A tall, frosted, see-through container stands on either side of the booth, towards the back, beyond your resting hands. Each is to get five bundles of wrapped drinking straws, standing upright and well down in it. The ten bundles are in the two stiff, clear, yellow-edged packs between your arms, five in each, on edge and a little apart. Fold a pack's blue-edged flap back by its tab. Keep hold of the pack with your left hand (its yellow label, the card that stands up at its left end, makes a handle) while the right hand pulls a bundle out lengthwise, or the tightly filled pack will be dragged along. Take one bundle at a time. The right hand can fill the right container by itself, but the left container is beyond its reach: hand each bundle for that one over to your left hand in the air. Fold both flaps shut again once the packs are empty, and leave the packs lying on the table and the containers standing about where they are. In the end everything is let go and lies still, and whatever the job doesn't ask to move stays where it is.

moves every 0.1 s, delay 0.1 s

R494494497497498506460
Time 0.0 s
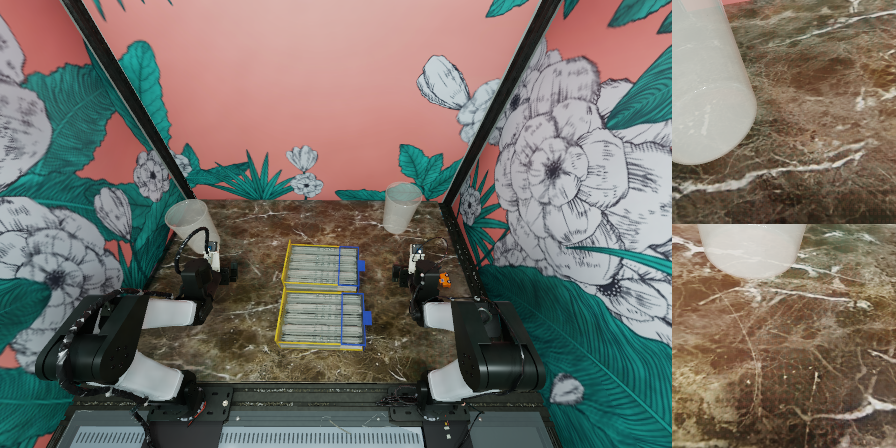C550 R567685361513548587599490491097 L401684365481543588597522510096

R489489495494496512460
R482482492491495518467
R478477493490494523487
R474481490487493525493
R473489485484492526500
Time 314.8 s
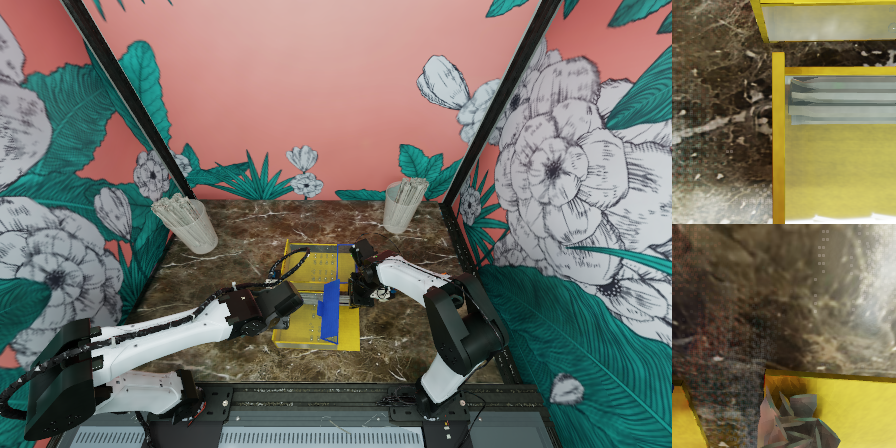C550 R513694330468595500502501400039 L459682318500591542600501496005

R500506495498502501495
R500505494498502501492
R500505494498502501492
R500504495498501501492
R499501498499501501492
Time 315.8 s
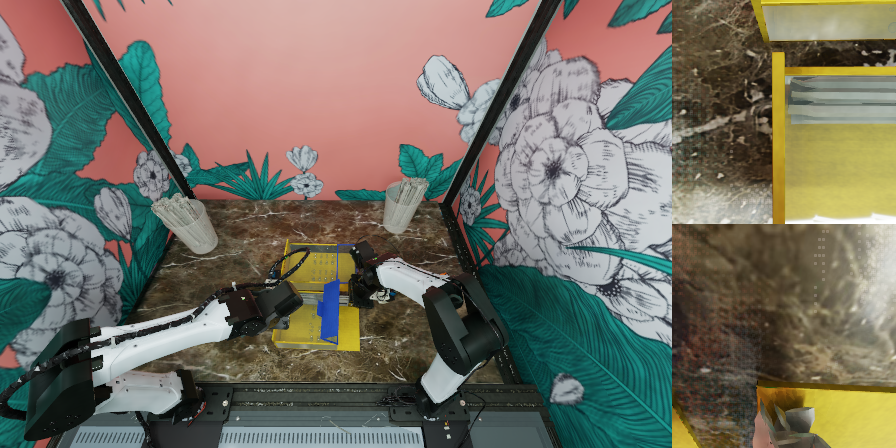C550 R512696329467594501500501400015 L459682318500591542600501496005

R501500497499500500494
R501500497499499500495
R501500497499499500495
R502499498499500498506
R503497499500500496500
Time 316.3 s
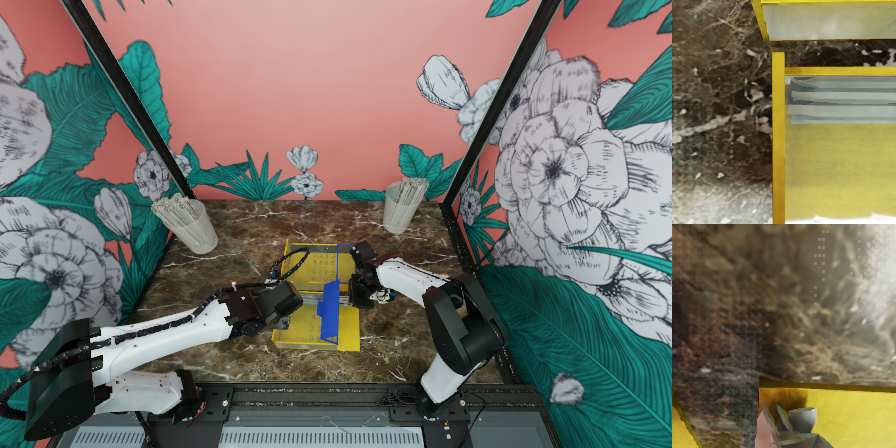C550 R512696329467594501500501400013 L459682318500591542600501496005

R503497499500500496500
R503497499500500497500
R503497499500500497500
R503497499500500497500
R503497499500500497500
R503497499500500497500
R503497499500500497500
R502497499
R502498500
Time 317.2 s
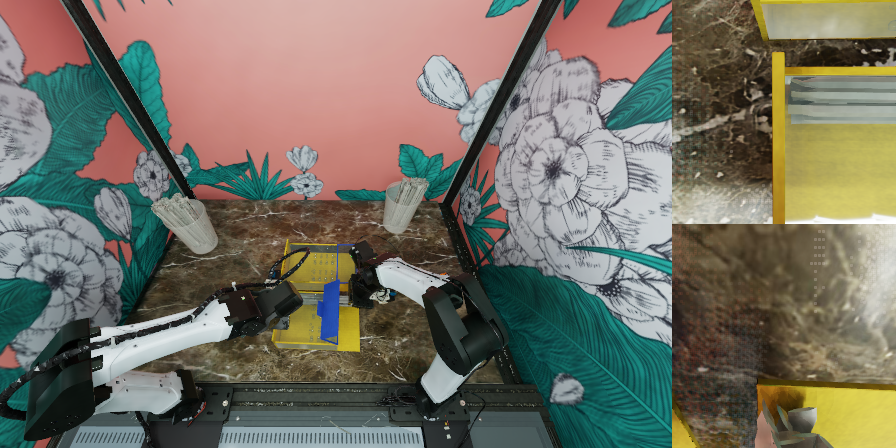C550 R512695329468595500499500400013 L459682317501591542600501496005

R501498500
hold
hold
hold
hold
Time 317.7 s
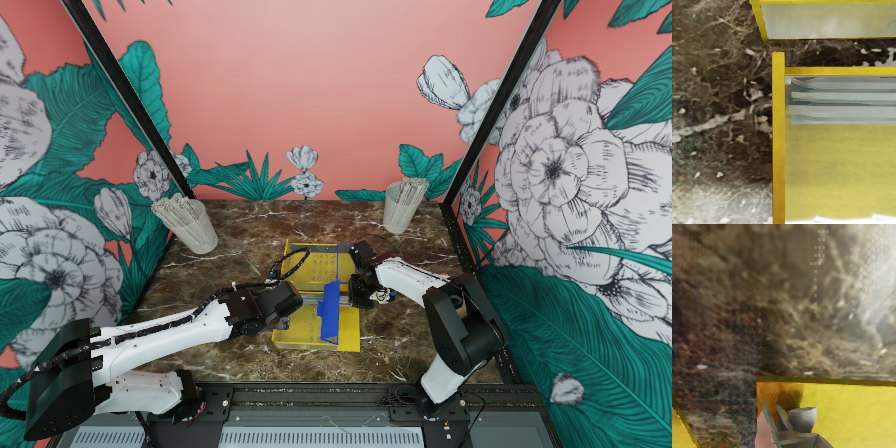C550 R513695329469595500499500400013 L459682317501591542600501496005

hold
R508498500500500499500
R515497499 L500499501
R527496499501502498500
R535496498500504497500 L498499501
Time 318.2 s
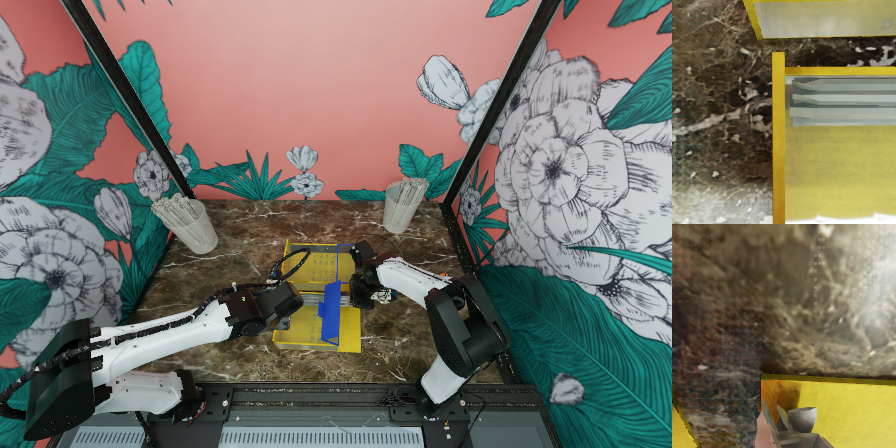C550 R514694328470595500500500400013 L460682317502591542600500495005

R544498497500504497500 L495500500
R549501496499503497500 L492502498499498503500
R540504495499502497500 L491503497498498504500
R542505495499501497500 L489503497498498505500
R546505495499501497500 L489503497498498505500
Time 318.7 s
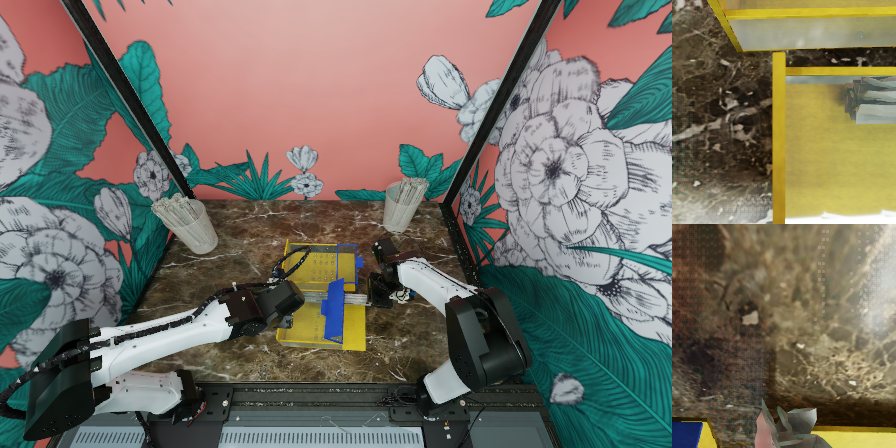C550 R528691328470595502497501400013 L463681318506590543600497494005

R540505496 L489503498499498505500
R544505496499501496500 L489504497499498505500
R548505497500501495500 L489504498499498505500
R544505497500501496500 L491504499499498504500
R547505499501500495500 L493503499500498503500
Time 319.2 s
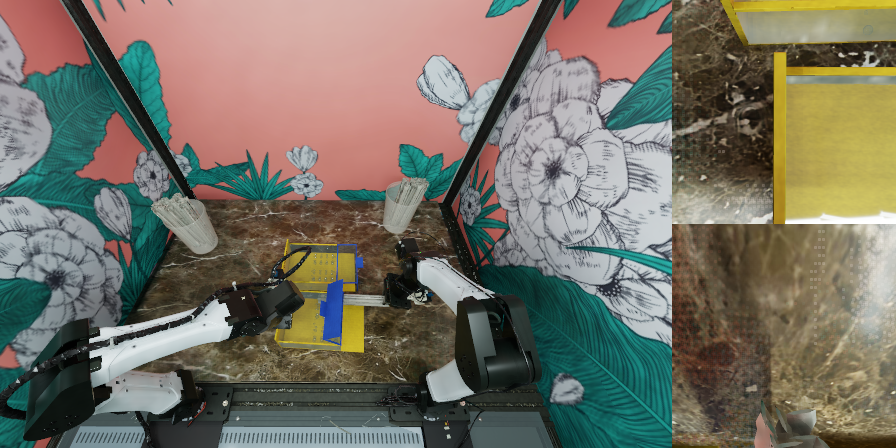C550 R541690327469595501495499400013 L461681317503591542600499494005

R547505501501499494500 L497502502
R544505503502499495500 L503501503
R545504503502498495500 L506501504501501497500
R547503504502498496500 L506501503501501497500
R539503507503498497500 L508501500500503497500
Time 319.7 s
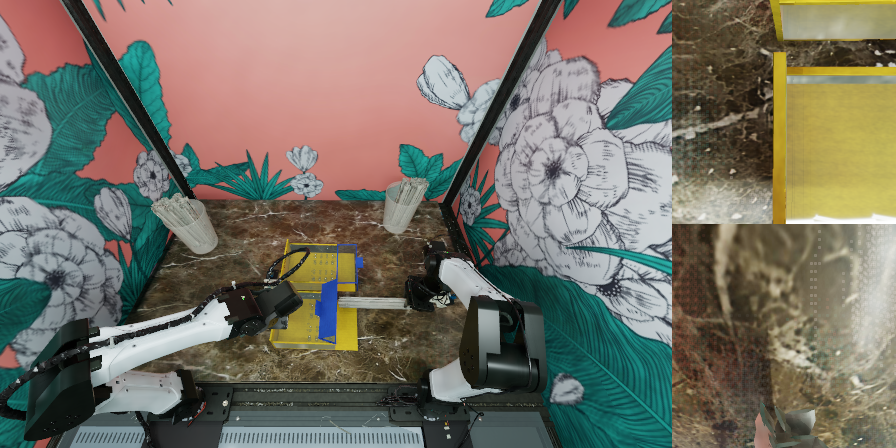C550 R559690324474596500494498400013 L457681318497591542600504499005

R531491511509494494500 L509501499500503497500
R523480513514490490500 L509501499500503497500
R516467519518488487500 L509501499500503497500
R511458525521488486500 L509500500500503497500
R507465526518491489500 L507500500500503498500
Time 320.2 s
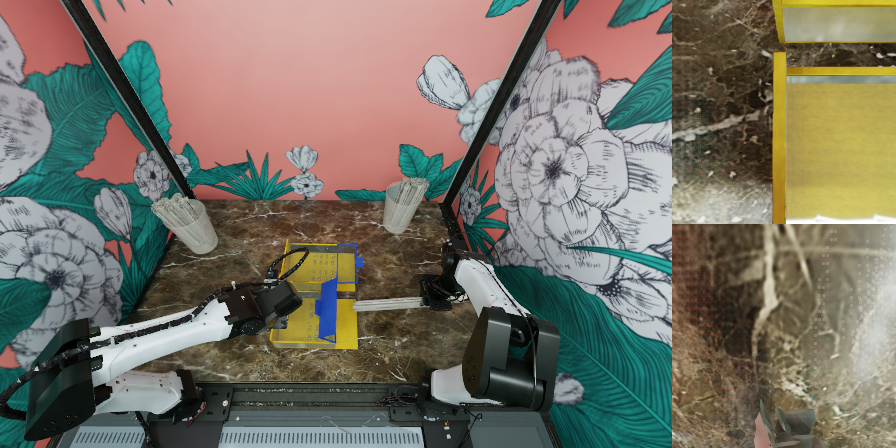C550 R567683325482598508503508400013 L458682318498591542600503499005

R502467526516492490500 L506499500499502498500
R501467527515493490500 L505499499
R501465529515493490500 L504499498
R502459533518494490500 L504499498499501498540
R502457533518494490500 L504499499499501499540
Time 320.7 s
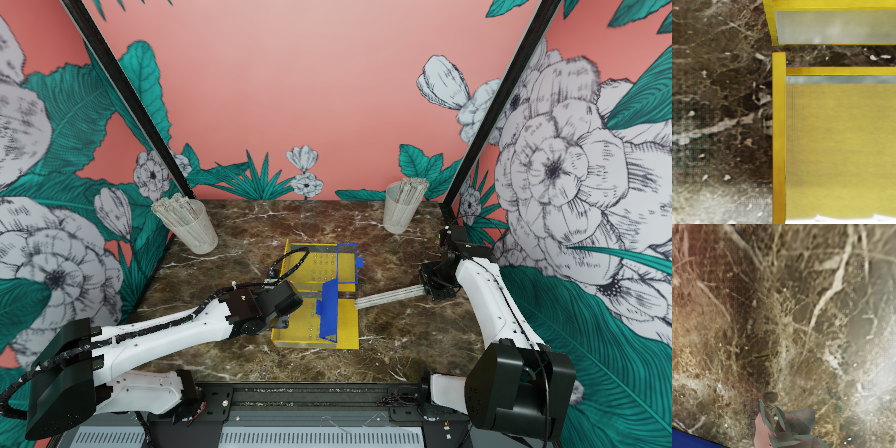C550 R566668331494597522520523405013 L458682318499591542600502498021

R501460531517494490500 L503499499499501499524
R500453534520493489500 L503489494500501498500
R500447537522491487500 L504478491
R499439541524490486500 L494464490502500498500
R499434543526490485500 L484452492503499497500
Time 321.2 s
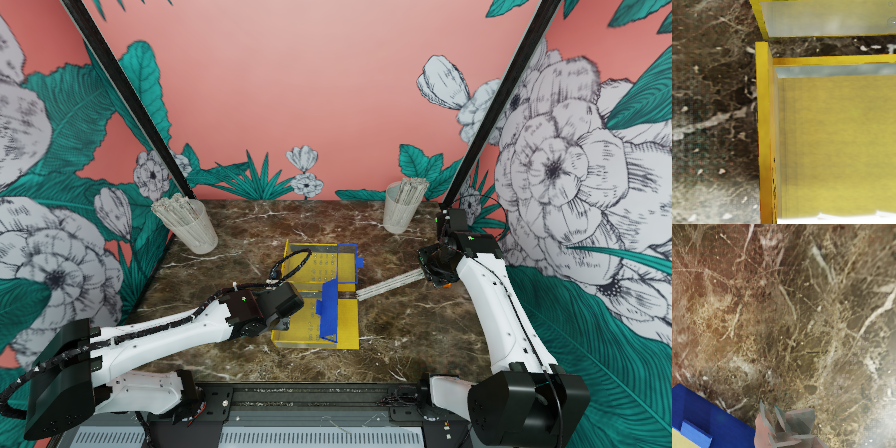C550 R564651338503592538536535413013 L460679316501591542600502494045

R500441542524491487500 L468462500505499498500
R501449541522493488500 L457476508505500500500
R502454541520493489500 L451490514505501502500
R500456543520493489500 L450498515505503503500
R499456545521493490500 L456498515506505502500
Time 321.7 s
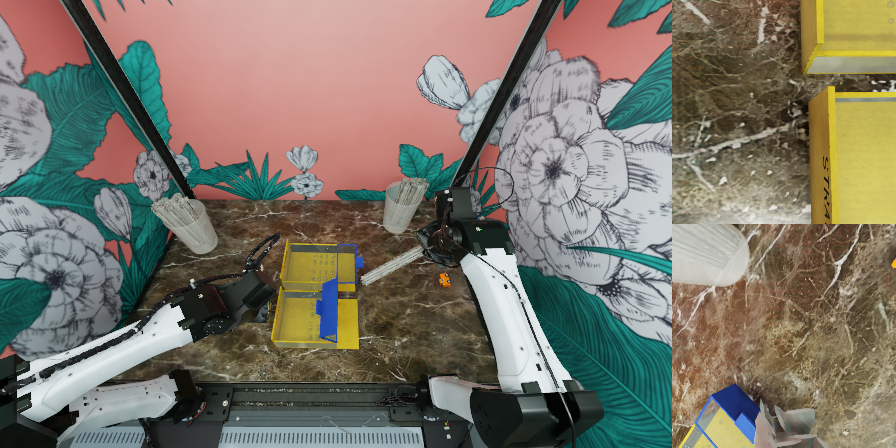C550 R562634346510583555553542427013 L445668320503587549600498497045

R499455546521493490500 L461494518508506500500
R500462542520496493500 L476494514507506500500
R500459545521496493500 L477493515507507500500
R499458547522495493500 L475493517507507500500
R497451552524493492500 L466492520509506499500
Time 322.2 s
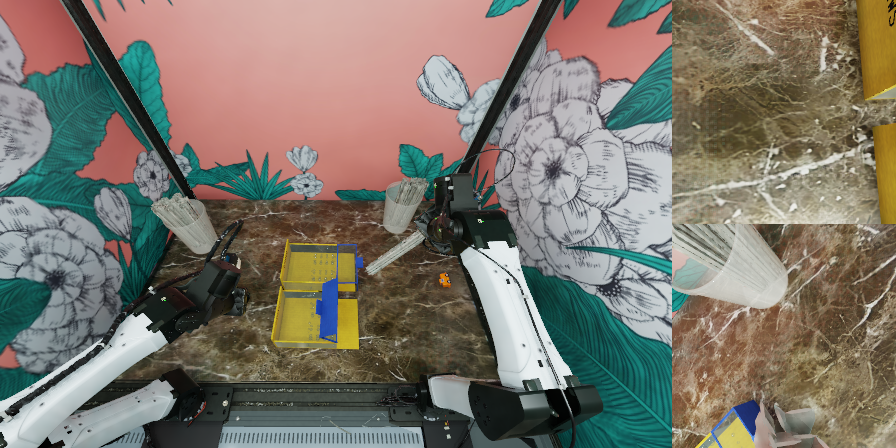C550 R562625353512576564564542436013 L431667326503584554600500494045

R498457546522495495500 L478493515508506499500
R497455548523495494500 L483493514508508499500
R497452551524494493500 L483495516507508500500
R496449554525493493500 L477495517507505500500
R497446558526492492500 L482494515507505499500
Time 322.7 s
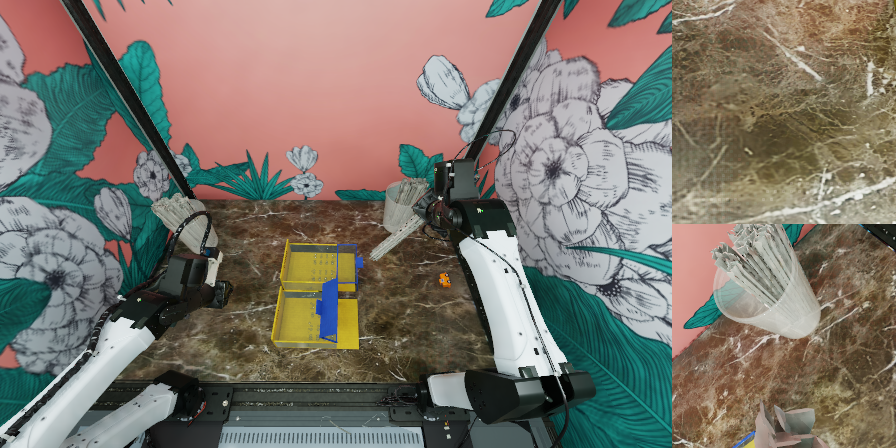C550 R561616363512567573574543449013 L418666331504581558600501493045

R498445559527492492500 L490493513507506499500
R499446558527492493500 L493494511506505499500
R499445559527492493500 L497495509505504499500
R497444560528491493500 L500496507504503499500
R498443559528491493500 L502497506504502498500
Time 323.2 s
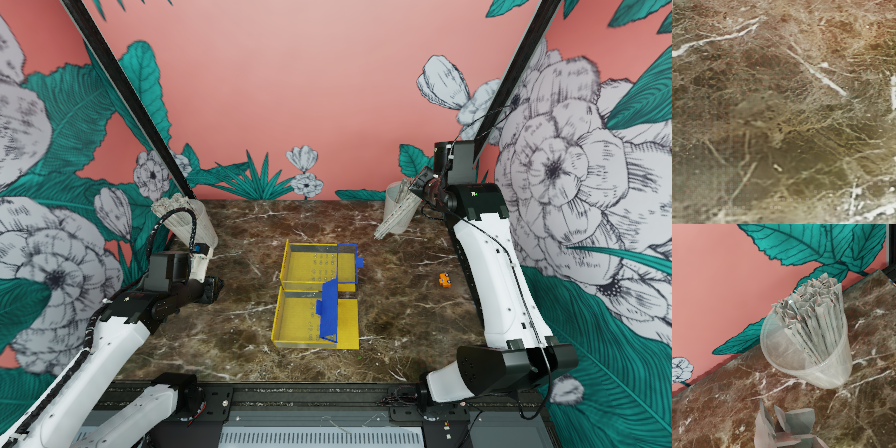C550 R559607375511556582583540462013 L415665334505579561599501489045

R498442559529490492500 L501497505504501498500
R498441558529490492500 L500496505504500498500
R497440556529490492500 L500497504504500499500
R497445554528490492500 L500497504503500499500
R497452549526491491500 L500497503
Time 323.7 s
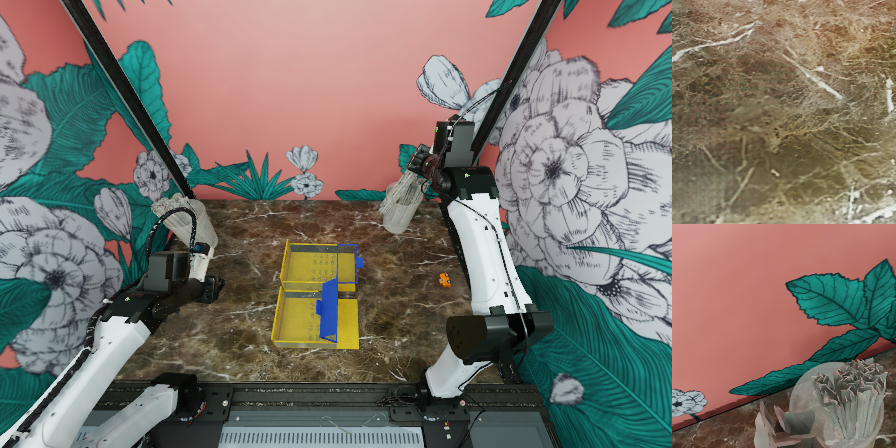C550 R558596393506540591592533479013 L415665335507578562599500488045

R497457544524492492500 L500496502
R498460537522494493500 L500497501
R500462533522495494500
R502464529521496494500
R504466527521497494500
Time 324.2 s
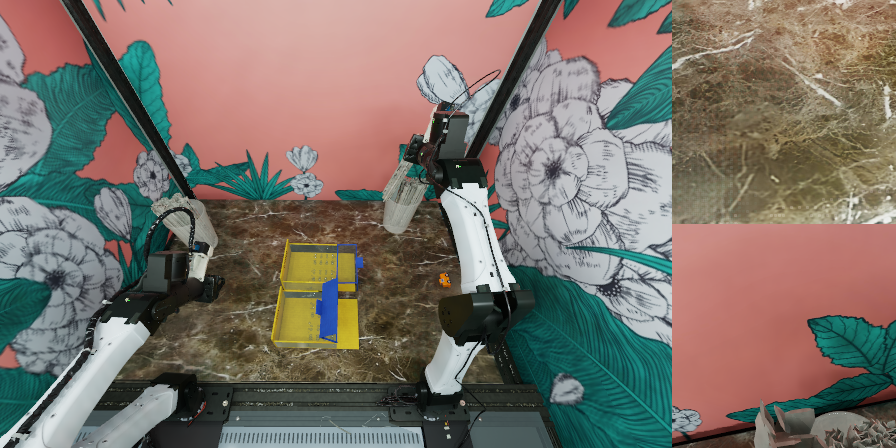C550 R557594402503533594597524489013 L415664335508577563599500488045

R504468526520497495500
R505469526520498495500
R504471526519498496500
R504473526518498496500
R504474523517498498500
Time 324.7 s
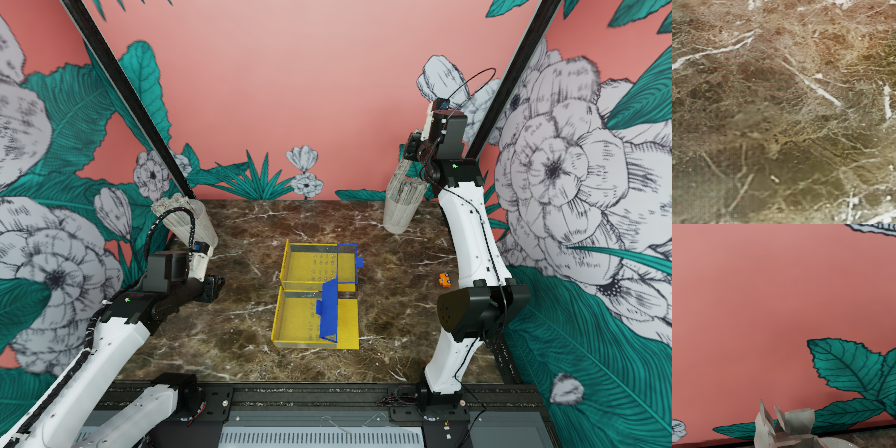C550 R557594406502529596599516493013 L415664335508577563599500488045

R504472520517499499500
R504468516517499501500
R504467515518499502500
R504468514517499502500
R504469514517499502500
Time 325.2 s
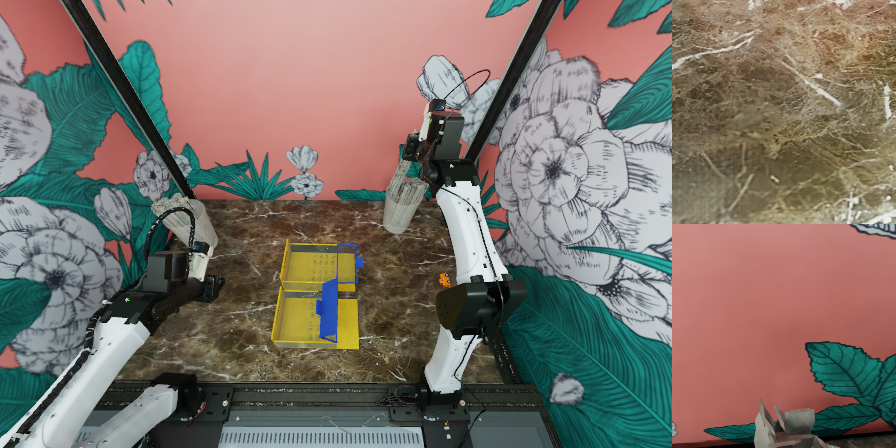C550 R557594407502527596599513494013 L415664335508577563599500488045

R504472513515499502500
R502475511514499502500
R499477509512499502500
R498477505511500501500
R499480503509500501500
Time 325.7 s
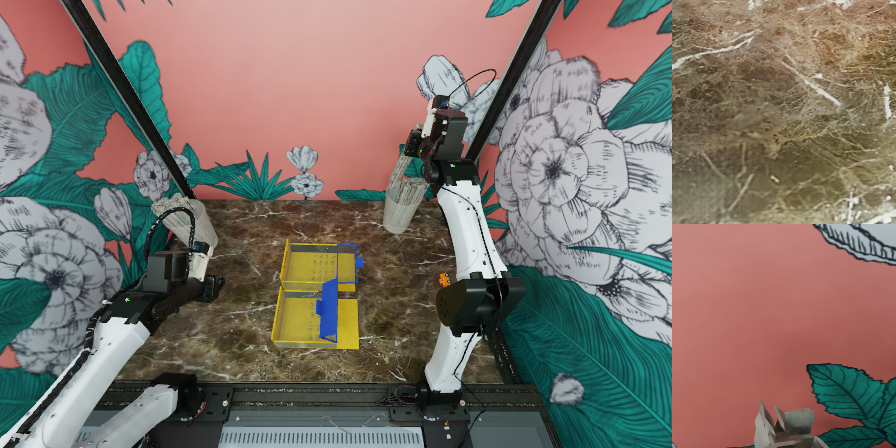C550 R558591410501520598599514496013 L415664335508577563599500488045

R499484502507500501500
R499489501504500501500
R500494500
R500497500
R500498500
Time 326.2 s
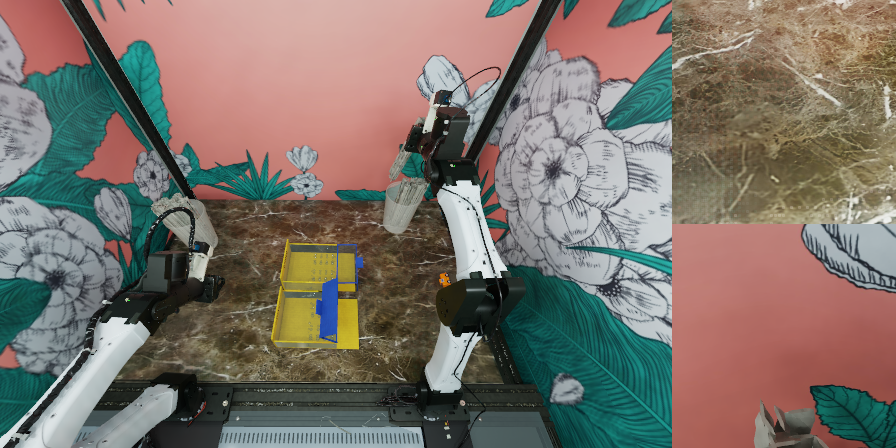C550 R558587411501515599599515497013 L415664335508577563599500488045

R500498500
hold
hold
hold
R500503499
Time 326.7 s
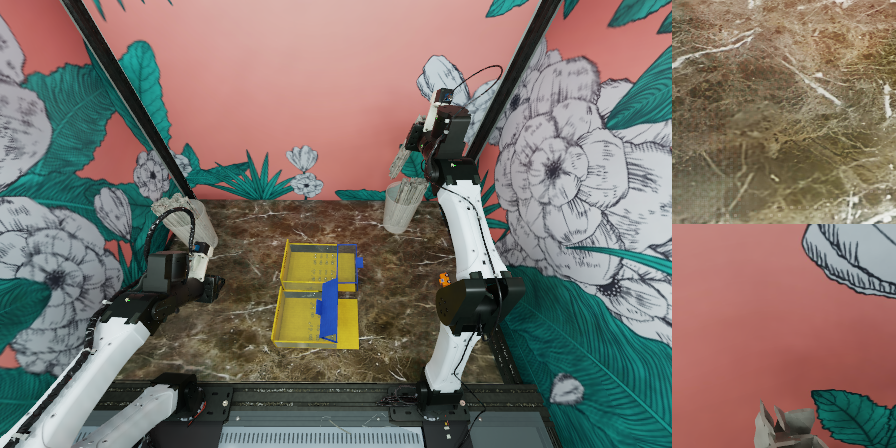C550 R558586411501514599599516497013 L415664335508577563599500488045

R500503499
R500503499
R500503499
R500503499
R500503499
R500514503497500499504
R500525506496500498500
R503538511493500497500
R506544515492499495500
R507535514494499495500
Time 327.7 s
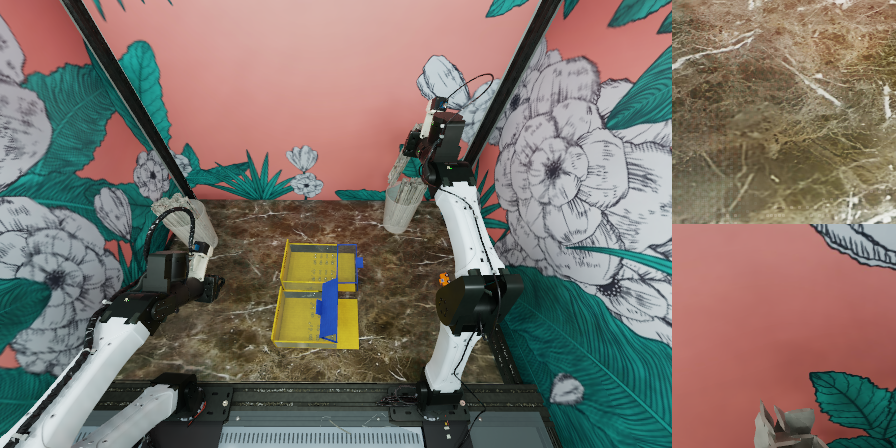C550 R558594413501520598599515496013 L415664335508577563599500488045

R502539512496499493500
R496544508498500492500
R492538506499500492500
R492529503502500491500
R491514502507500491500
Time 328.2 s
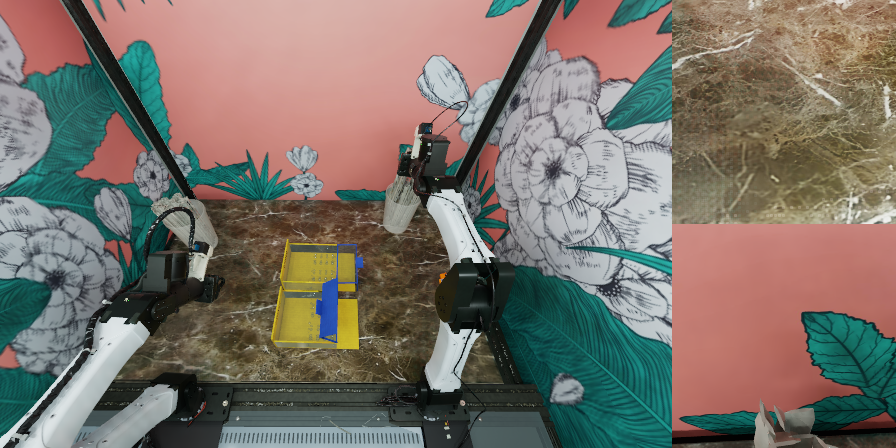C550 R558616416501532595600509496013 L415664335508577563599500488045

R492517502507501491500
R495520501506501492500
R496517502507501492500
R497518503507501493500
R498513503506502494500
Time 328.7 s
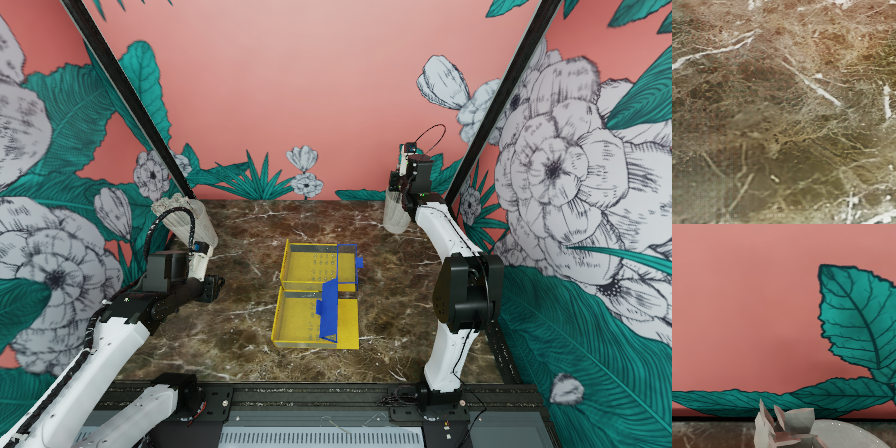C550 R555633417502533594600500498013 L415664335508577563599500488045

R499518503506502496500
R500525503506502497500
R501530502504501497500
R501528503503501497500
R506515503503501500500
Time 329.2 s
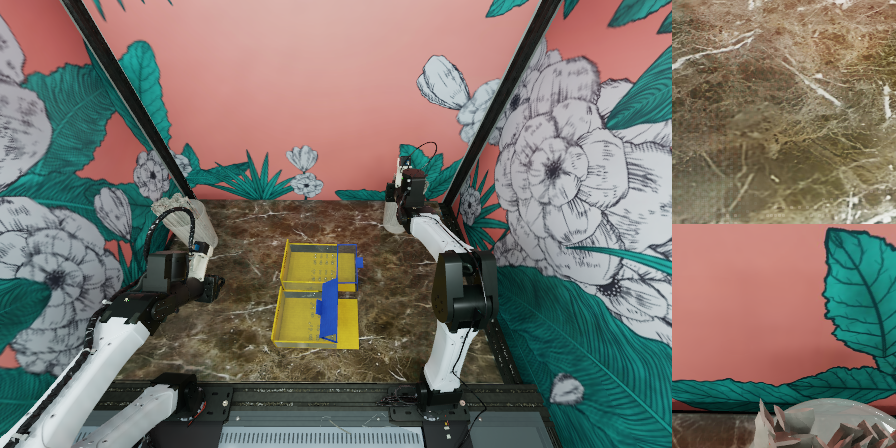C550 R554642417503532595600498498013 L415664335508577563599500488045

R512504503504501502500
R515500502504501504500
R517502501503501505500
R512504500502501504514
R506504500502501502511
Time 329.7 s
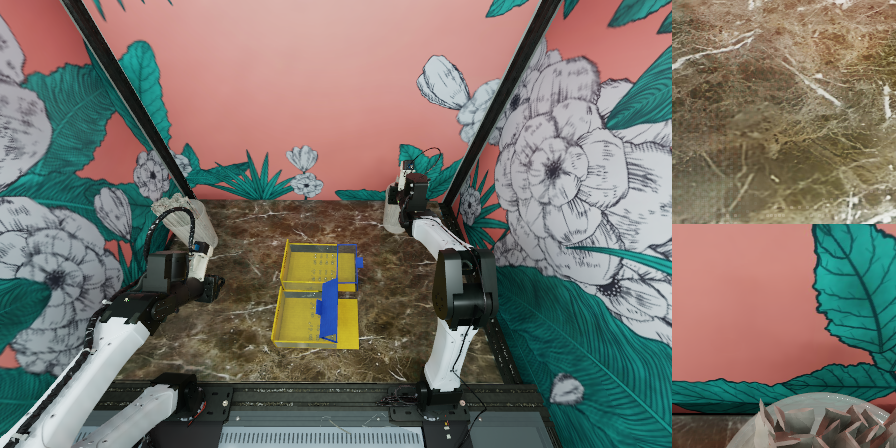C550 R558644418503530595600501497014 L415664335508577563599500488045

R501504500502500501507
R500504499
R500505499
R501505499
R501488498492500500500
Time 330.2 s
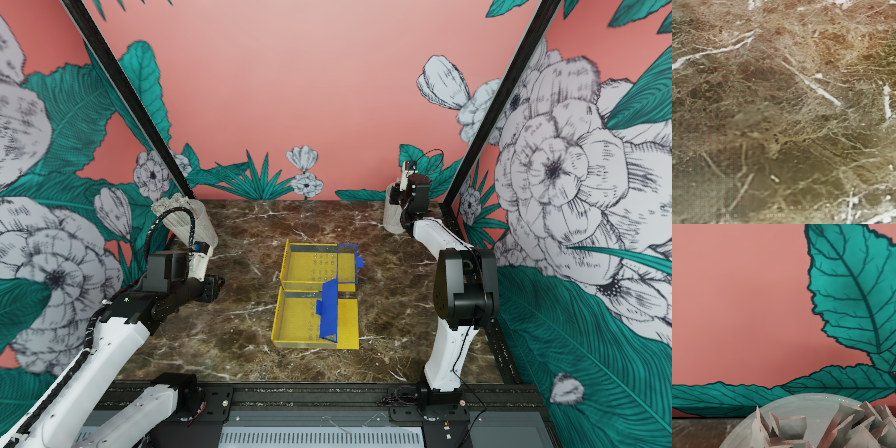C550 R559645418502529596600502497024 L415664335508577563599500488045

R502471498484500500500
R502458494478499500500
R502456487474499500500
R500489467470500499500
R497524453467500499500
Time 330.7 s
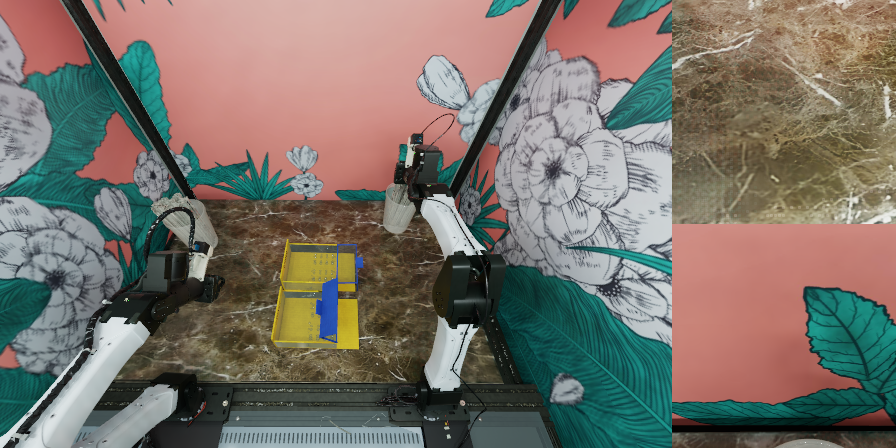C550 R559620418501536593600502498024 L415664335508577563599500488045

R494545442465500498500
R496533449473500498500
R488508448484500499494
R481494448492500499494
R477491447495500499488
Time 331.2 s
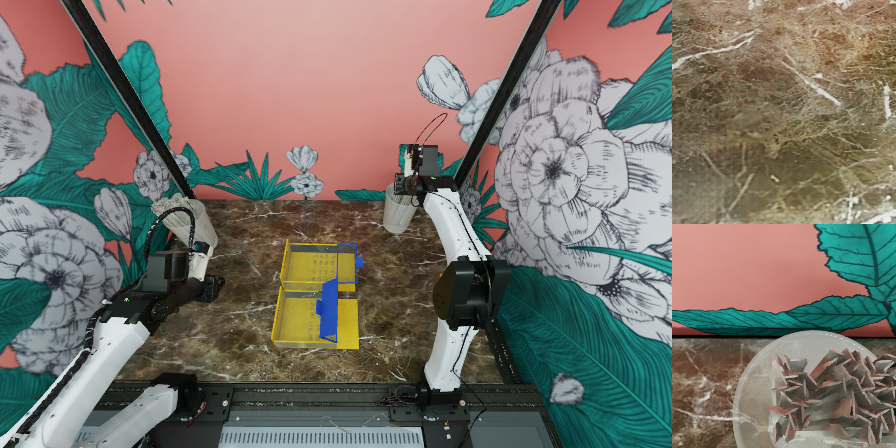C550 R555635403500564577600502498019 L415664335508577563599500488045

R476492450497501499489
R478495453497502499491
R481500454497503499495
R489497466498503498495
R490498466498503498500
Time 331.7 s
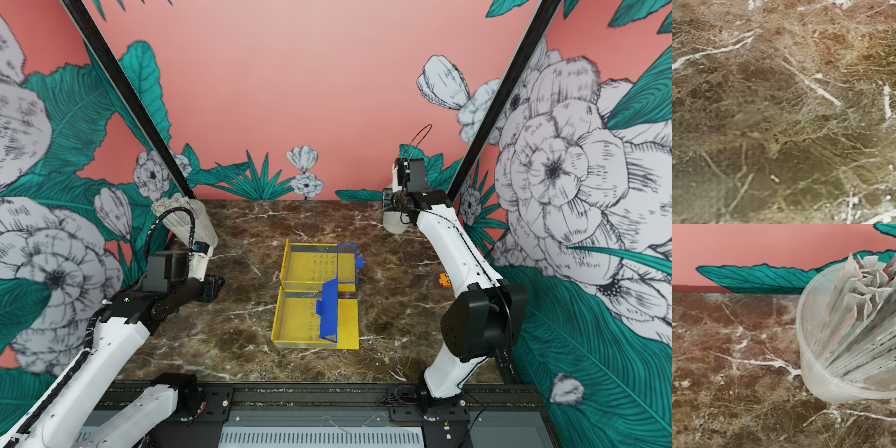C550 R543636387498567574600502501000 L415664335508577563599500488045

R489498464498503498500
R485502456496503498500
R488499463497502498504
R489498463497503498500
R490501461497504497500
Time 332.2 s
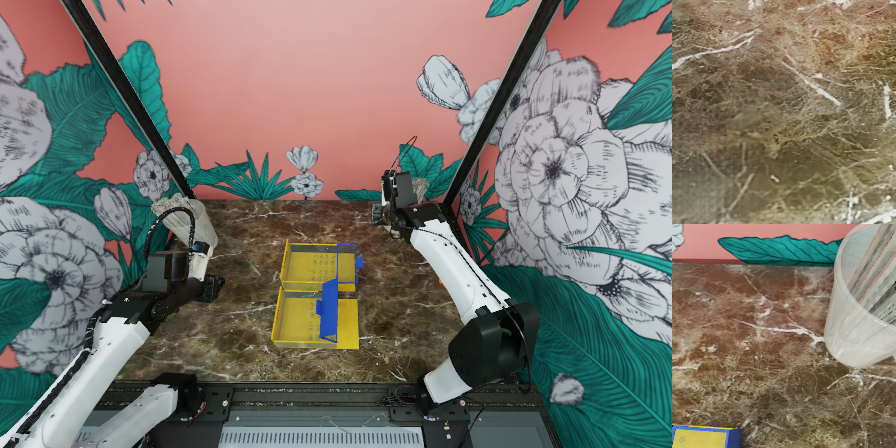C550 R536637377497568574600503501000 L415664335508577563599500488045

R486505455495504497500
R491503463496503497500
R494502464496504497500
R494504462496504496500
R490506455495504496500
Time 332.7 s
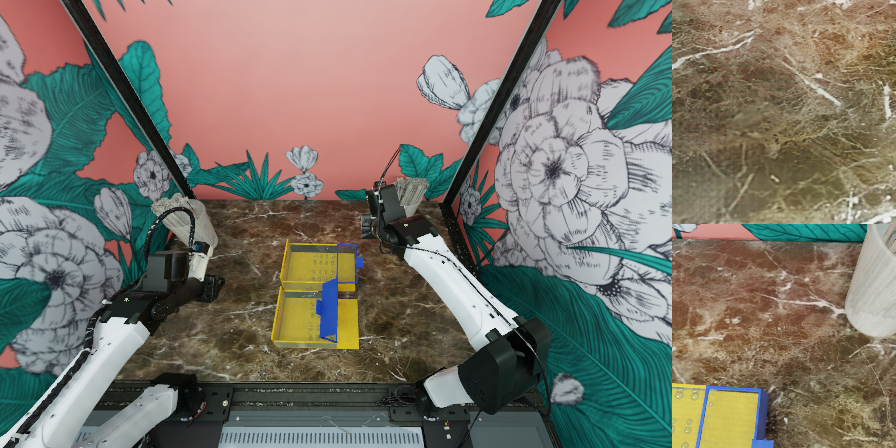C550 R528639365497570571600503501000 L415664335508577563599500488045

R493504463496503496500
R496504464497504496500
R497505463497505496500
R493507457496505495500
R497504465496504496500
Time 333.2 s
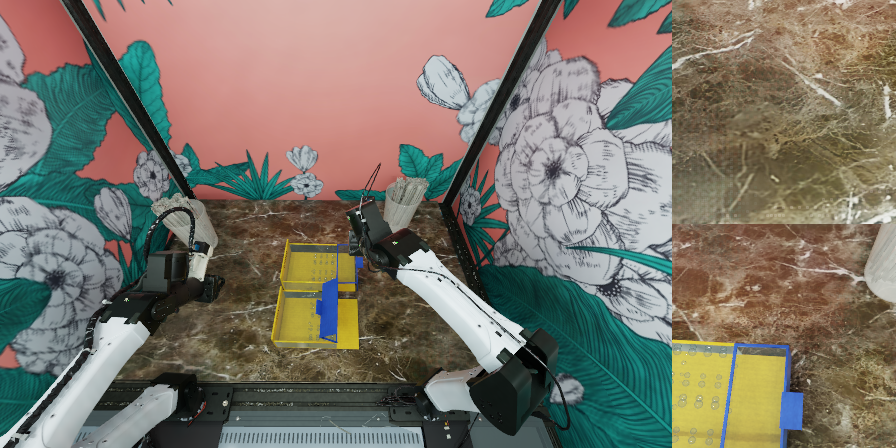C550 R518641352496572569600504502000 L415664335508577563599500488045

R499504466496505495500
R499506464496505495500
R494507457496505494500
R499505465497504495500
R501505468497505494500
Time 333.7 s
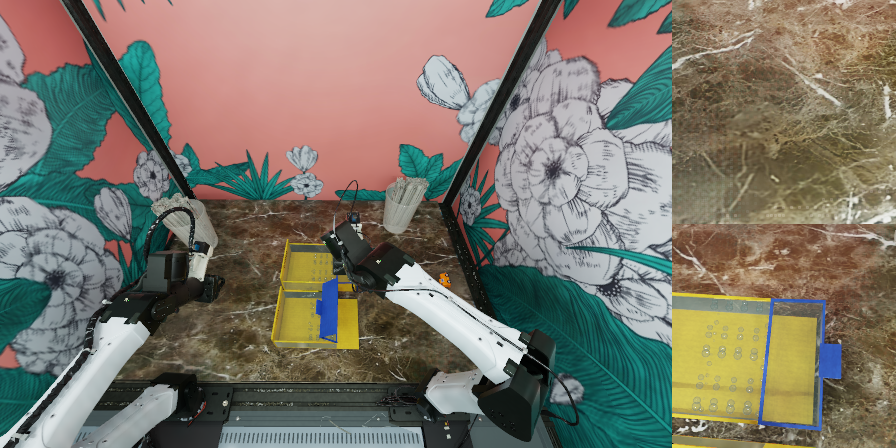C550 R507643339494575566600505504000 L415664335508577563599500488045

R499505469496506494500
R492506464496505493500
R496504473497504493500
R496503476496505494500
R494502475496505494500
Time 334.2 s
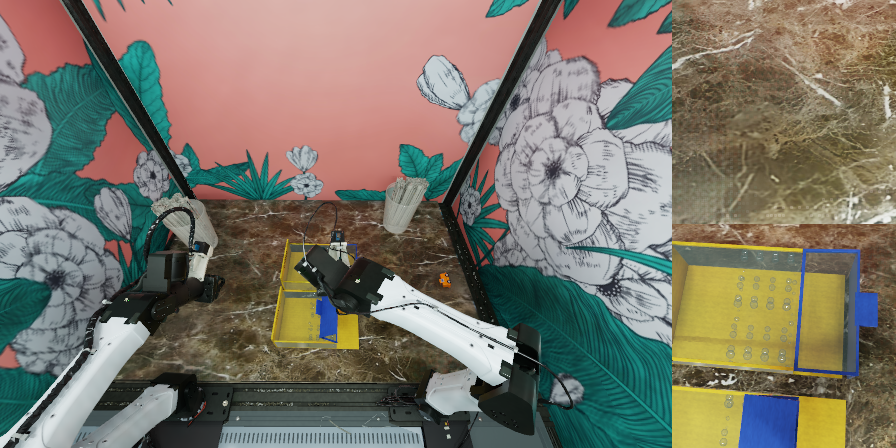C550 R501646329495578562600505502000 L415664335508577563599500488045

R487501470496504494500
R492501475497503493500
R495504477495504493500
R494506477494505492500
R489507475493504493500
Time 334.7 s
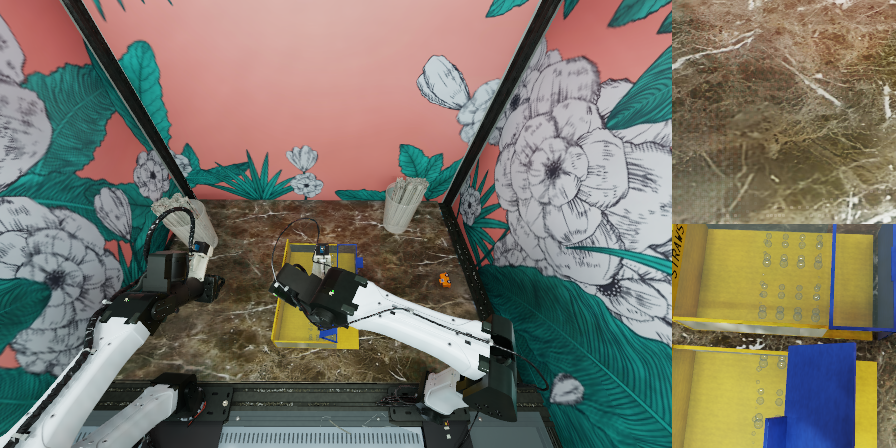C550 R490648320495582557600506500000 L415664335508577563599500488045

R493507477494502493500
R498506479494502493500
R500502482494502493500
R498501482495501493500
R500502483495501493500
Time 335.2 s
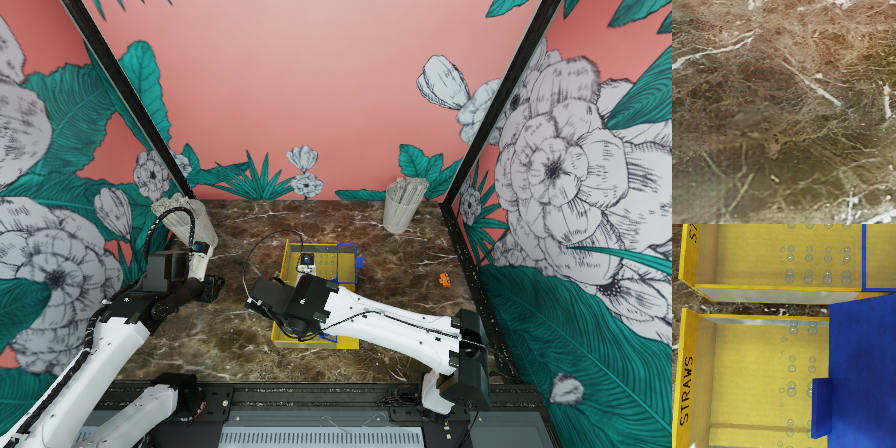C550 R481651313495585552600506499000 L415664335508577563599500488045

R505503484496501492500
R507501487496500492500
R507500489497500492500
R507500490497500492500
R507500489497500492500
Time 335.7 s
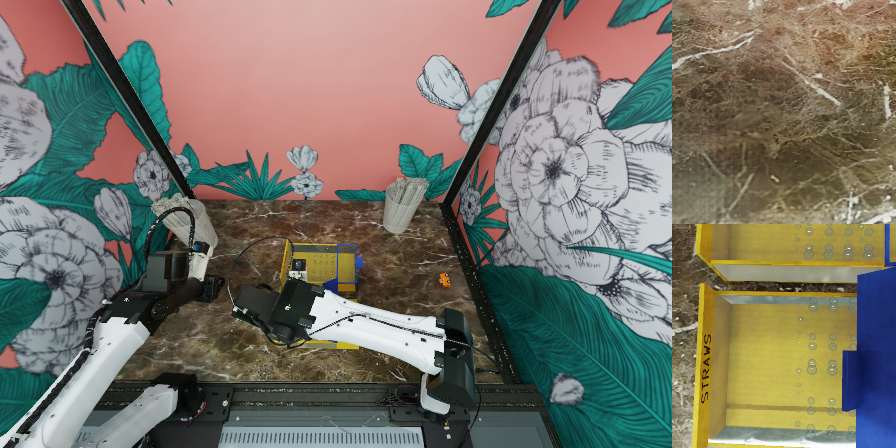C550 R478652310496587549600506498000 L415664335508577563599500488045

R507501489497499492500
R510500491498499492500
R512499493499499492500
R514499495499500492500
R514499495499500492500
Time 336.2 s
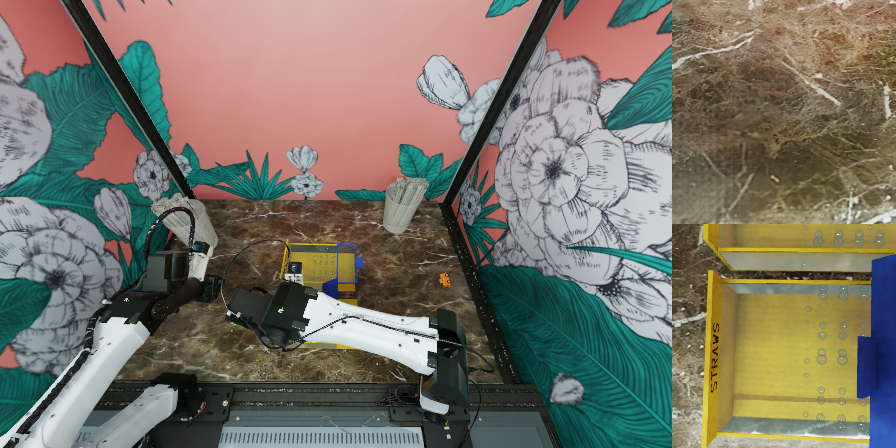C550 R476653308496588547600506497000 L415664335508577563599500488045

R514498496499499492500
R513498496500499492500
R512499496500499492500
R511500497500499493500
R510501499500500494500
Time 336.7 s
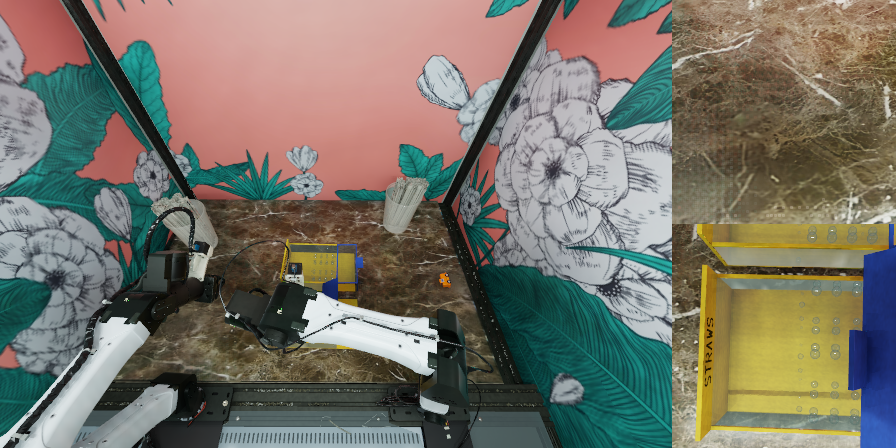C550 R478652307499589546600503498000 L415664335508577563599500488045

R508500501501500496500
R504499502
R502499503
R500499503
R500499502
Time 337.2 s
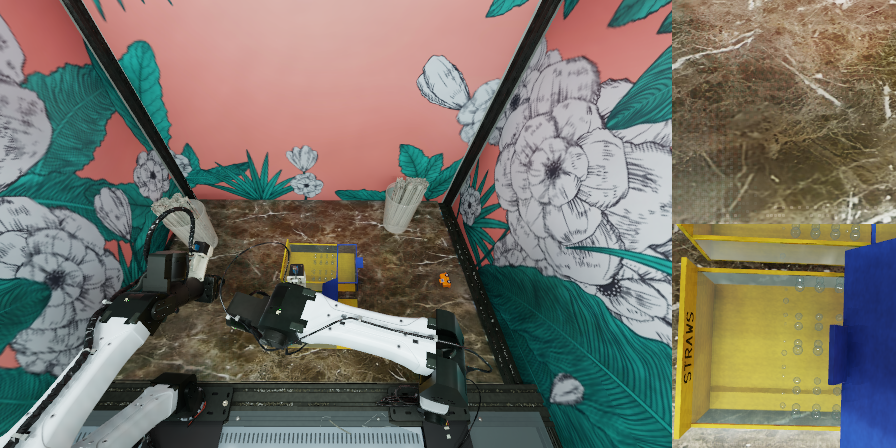C550 R480653307502589546600499498000 L415664335508577563599500488045

hold
hold
hold
R500513508
R500526515
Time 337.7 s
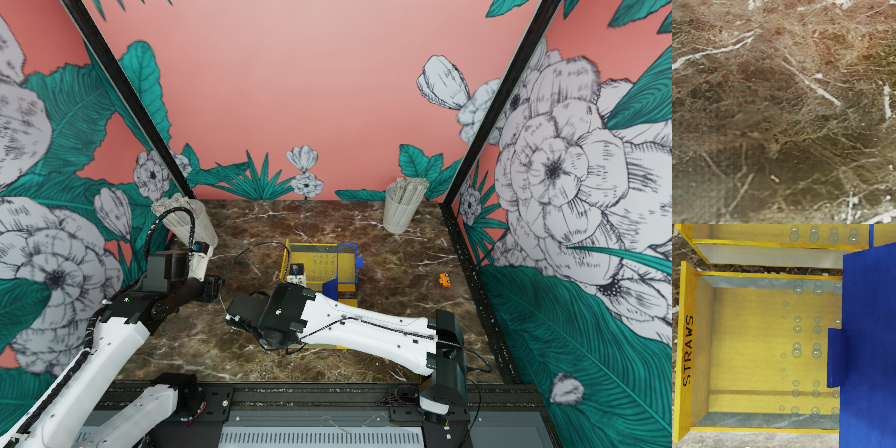C550 R480652307502588547600499498000 L415664335508577563599500488045

R500530515
R500533518500500501500
R495534519
R495527514
R501523513500500503500
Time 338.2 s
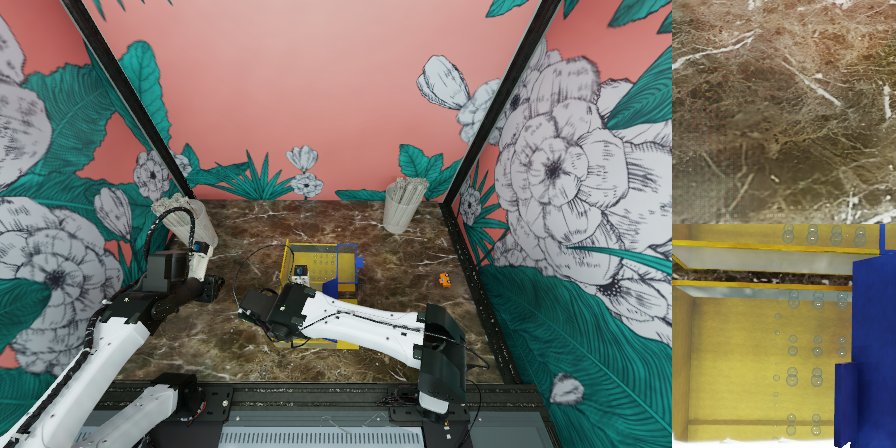C550 R481664313504588547600497497000 L415664335508577563599500488045

R505520512500499504500
R520511508
R531496503499499502500
R534481499500499505500
R537479497499499505500
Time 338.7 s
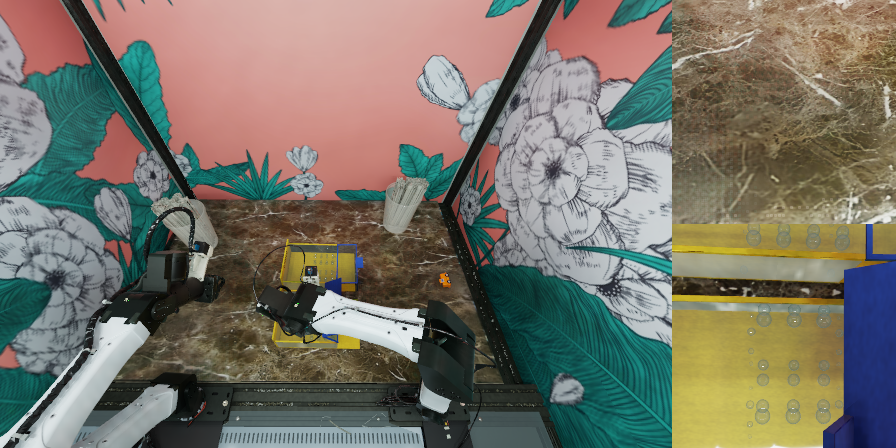C550 R489669316504588548600497497000 L415664335508577563599500488045

R540491496499499503500
R540502496498498502500
R539510495497498501500
R537512495497498502500
R533517496498498503500
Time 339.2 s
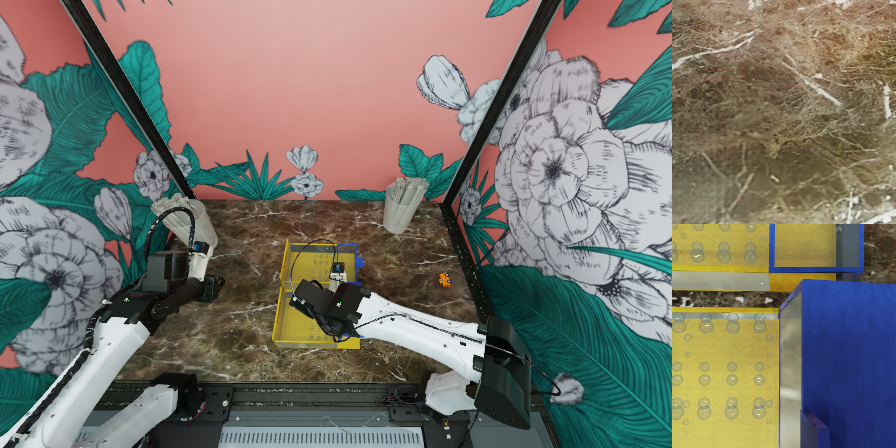C550 R507667316505587548600497495000 L415664335508577563599500488045

R530522496498497503500
R524529496498497503500
R517534497498497504500
R506536497498497505500
R498535497498497505500
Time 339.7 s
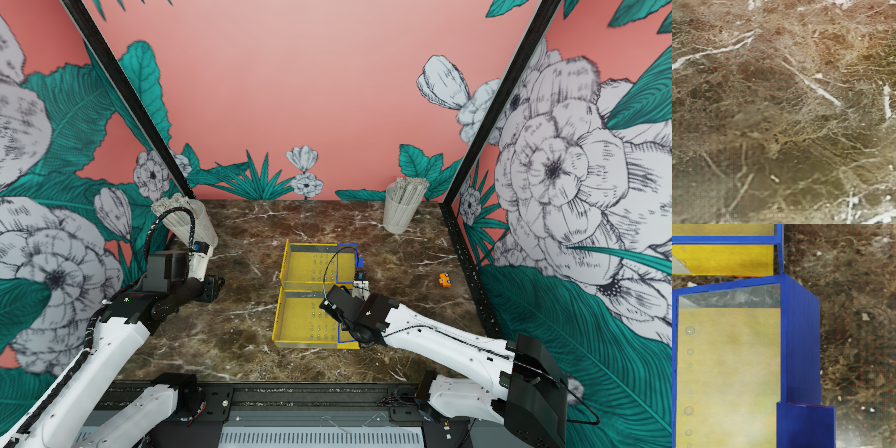C550 R519677315507588547600495495000 L415664335508577563599500488045

R491528499499497506500
R490523500499498506500
R490516500499498506500
R493513498498499505500
R496513495496499503500
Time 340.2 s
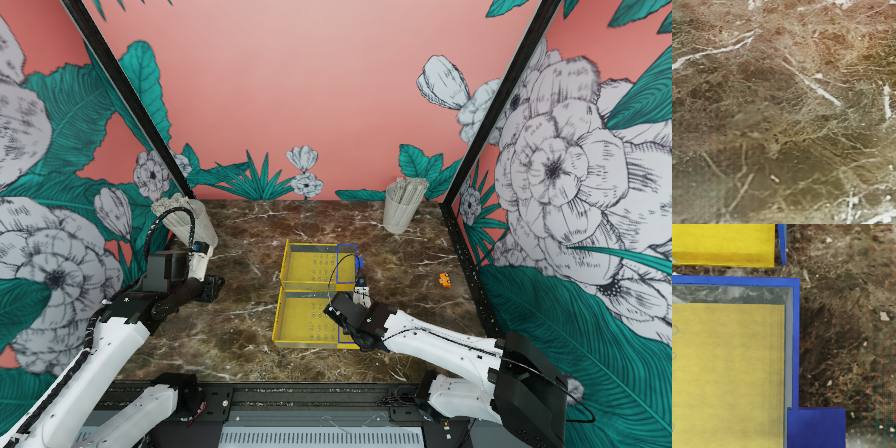C550 R518683316504587550600498497000 L415664335508577563599500488045

R497513494496499503500
R501502495496499503500
R506491496496499503500
R518474498496499503514
R529458500497498502510
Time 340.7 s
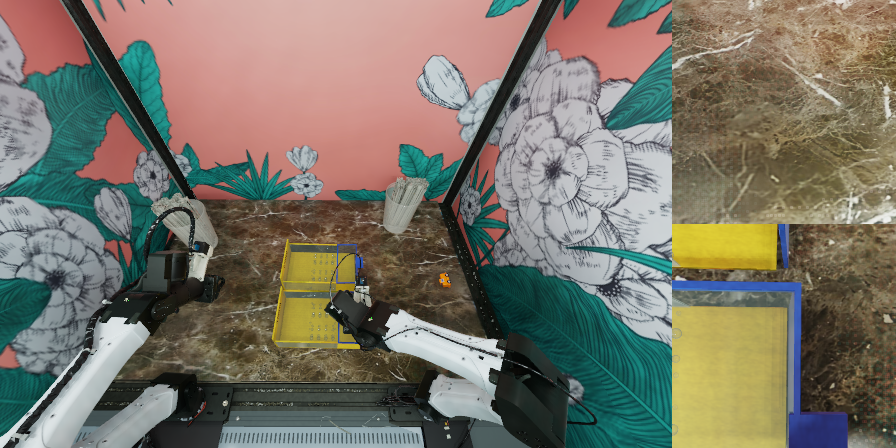C550 R520683316503588548600499496001 L415664335508577563599500488045

R535456503498498502531
R536464504498496501524
R534479501496495499514
R521489497496494498500
R513488498497493500525
